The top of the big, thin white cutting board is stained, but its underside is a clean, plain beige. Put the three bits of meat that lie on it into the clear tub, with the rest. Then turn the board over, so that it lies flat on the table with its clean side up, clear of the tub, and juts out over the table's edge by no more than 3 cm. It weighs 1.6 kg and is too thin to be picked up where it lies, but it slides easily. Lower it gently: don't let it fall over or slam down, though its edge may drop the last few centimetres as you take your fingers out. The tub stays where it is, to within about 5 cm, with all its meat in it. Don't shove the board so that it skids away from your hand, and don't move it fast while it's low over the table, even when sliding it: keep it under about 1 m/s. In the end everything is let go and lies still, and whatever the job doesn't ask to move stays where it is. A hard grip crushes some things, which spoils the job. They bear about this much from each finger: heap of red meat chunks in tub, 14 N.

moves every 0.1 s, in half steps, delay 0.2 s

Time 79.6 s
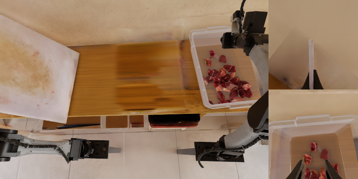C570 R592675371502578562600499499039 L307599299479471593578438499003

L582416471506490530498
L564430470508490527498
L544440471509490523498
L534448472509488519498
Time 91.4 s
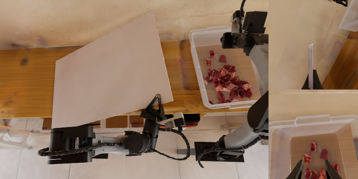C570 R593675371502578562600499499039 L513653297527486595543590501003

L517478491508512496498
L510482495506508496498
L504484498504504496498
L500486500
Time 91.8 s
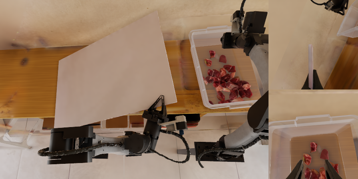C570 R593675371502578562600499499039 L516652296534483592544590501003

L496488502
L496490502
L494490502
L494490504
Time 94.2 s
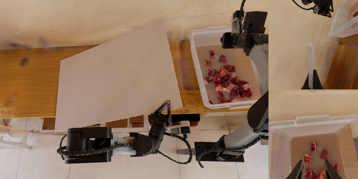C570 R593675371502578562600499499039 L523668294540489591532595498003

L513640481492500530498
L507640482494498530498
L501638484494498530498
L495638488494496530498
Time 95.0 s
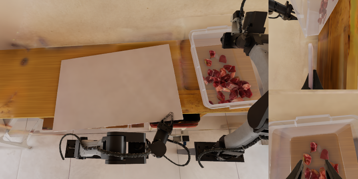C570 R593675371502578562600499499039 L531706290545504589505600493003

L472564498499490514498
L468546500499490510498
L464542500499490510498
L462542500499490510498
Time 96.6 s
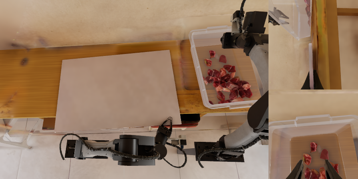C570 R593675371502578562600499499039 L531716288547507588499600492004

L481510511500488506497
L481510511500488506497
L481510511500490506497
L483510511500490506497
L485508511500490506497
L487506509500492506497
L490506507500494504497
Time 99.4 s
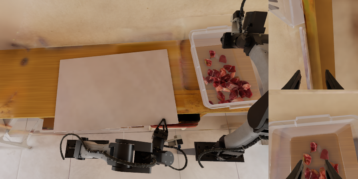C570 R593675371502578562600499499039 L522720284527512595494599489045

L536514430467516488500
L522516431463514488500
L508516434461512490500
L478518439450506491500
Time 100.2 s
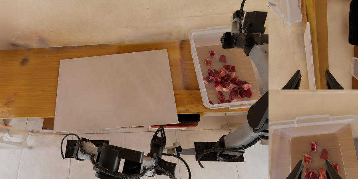C570 R593675371502578562600499499039 L516717276526525593496597475045

L361550438409478511500
L358552433409476513500
L358550427409474513500
L358548423409474513500
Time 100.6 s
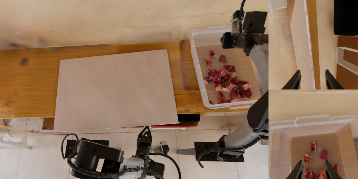C570 R593675371502578562600499499039 L496717274517550585496587450045

L360546422411474515500
L384544423419476513500
L410540427429480512500
L446536435443486511500
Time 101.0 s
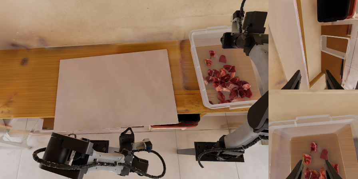C570 R593675371502578562600499499039 L475719271507572569499569428045

L469530440455490507500
L485526443464492506500
L491524447466494504500
L493522447468494502500
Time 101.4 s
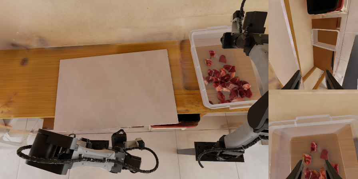C570 R593675371502578562600499499039 L469721269501579561500561421045

L495522450468494502500
L497520454472494502500
L498516460474496500500
L500514466478498501500
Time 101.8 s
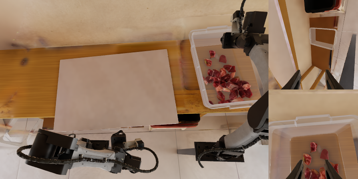C570 R593675371502578562600499499039 L468722268500582558501558418045

L500510474482498501500
L501508480486498501500
L503504486490498501500
L500504492
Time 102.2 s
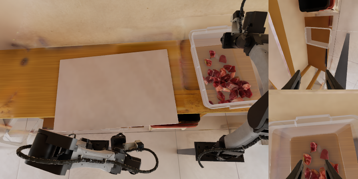C570 R593675371502578562600499499039 L468723264499586552502552414045

hold
hold
hold
L498500504
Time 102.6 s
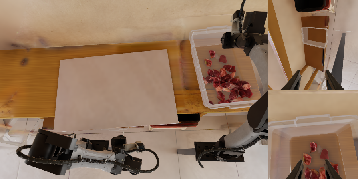C570 R593675371502578562600499499039 L468723263499587549503549413045

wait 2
L498500508
L495500514
L492500528
L490500541
L489500555
L490500562504508498500
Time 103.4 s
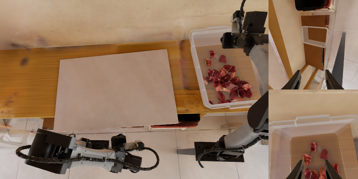C570 R593675371502578562600499499039 L467724266497587548504548413045

L492500566504510498500
L492498568504512498500
L492496572508512498500
L487494577510512501500
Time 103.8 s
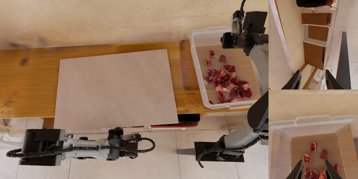C570 R593675371502578562600499499039 L464724274497589545506545411045

L489494578512512501500
L489492580512512499500
L493490580514512499500
L495488582514512497500
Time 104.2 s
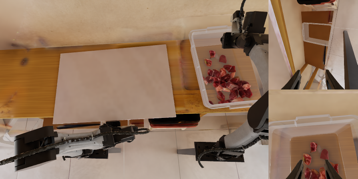C570 R593675371502578562600499499039 L459725283495590543505543410045

L501488578514510495500
L506488574514510493500
L515480577525506491500
L523472582531504490500
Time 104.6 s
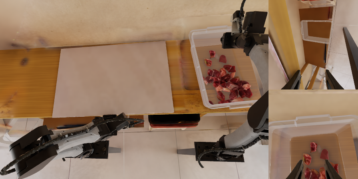C570 R593675371502578562600499499039 L454727288494593536501536407045

L529468582537502488500
L531464582539498486500
L536464574541496486500
L538462566543496487500
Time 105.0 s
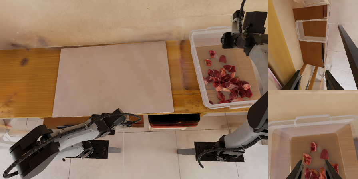C570 R593675371502578562600499499039 L453728288494595531498531405045

L546460533543496487500
L552458499541494486500
L561428484535492484500
L552408471521486487500
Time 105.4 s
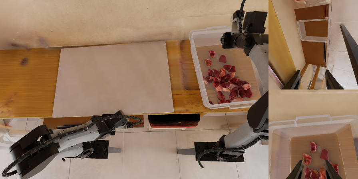C570 R593675371502578562600499499039 L457726287496591541494540409045

L545376487513482491500
L536360498508482496500
L524356503506486502500
L518360501504490508500
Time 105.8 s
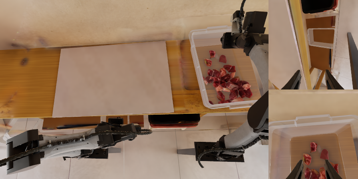C570 R593675371502578562600499499039 L469709284504588548499548412045

L508390498501494510500
L500420498501496512500
L488464499501496512500
L486486499501498510500
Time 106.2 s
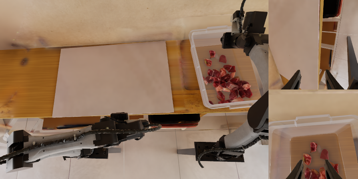C570 R593675371502578562600499499039 L475688284503587549504549413045

L492496502502498506500
L500496504
L506494506
L510494507
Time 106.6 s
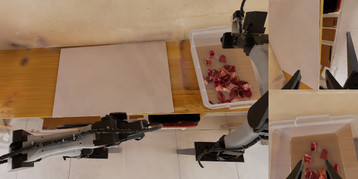C570 R593675371502578562600499499039 L472687283498588548501548412045

L510494507
L508494504
L506496502
L504498502
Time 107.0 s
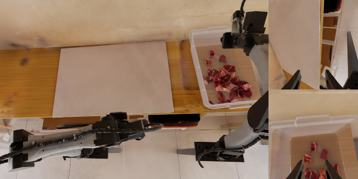C570 R593675371502578562600499499039 L473686284498587549501549413045

hold
hold
hold
hold
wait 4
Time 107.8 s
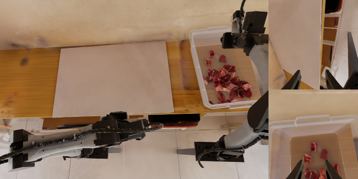C570 R593675371502578562600499499039 L473686284498587549502549413045

hold
hold
hold
hold
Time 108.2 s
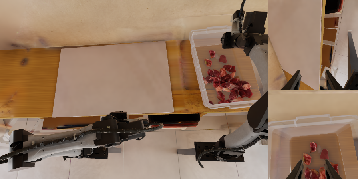C570 R593675371502578562600499499039 L473686284498587549502549413045

hold
hold
hold
hold
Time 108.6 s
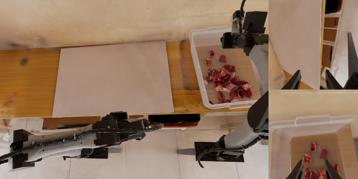C570 R593675371502578562600499499039 L473686284498587549502549413045

done
